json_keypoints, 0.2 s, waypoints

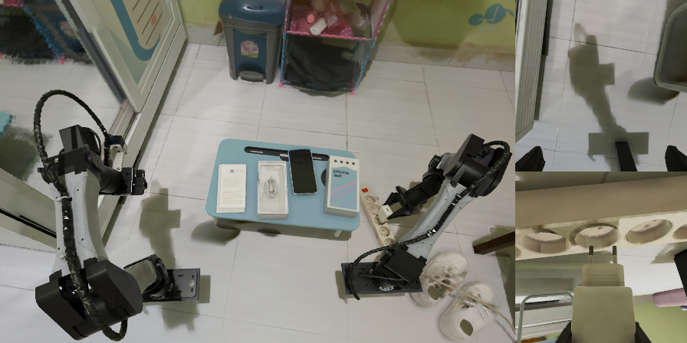R 231 -427 111, -23 64 -73, -97 -21 12, 40. L 229 379 383, 32 0 -95, 0 -100 0, 90. Camera -115 42 1061, 48 -1 -87, -3 -100 0
{"right": {"points": [258.0, -504.0, 198.4, 259.5, -420.3, 107.3, 201.6, -432.9, 114.3]}, "left": {"points": [190.8, 379.2, 496.6, 229.1, 324.3, 382.9, 229.6, 434.0, 383.0]}}

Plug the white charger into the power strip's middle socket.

{"right": {"points": [257.6, -504.1, 182.7, 254.4, -424.0, 90.6, 210.5, -433.4, 95.0]}, "left": {"points": [189.4, 378.9, 495.8, 228.7, 324.1, 382.5, 228.6, 433.2, 382.2]}}
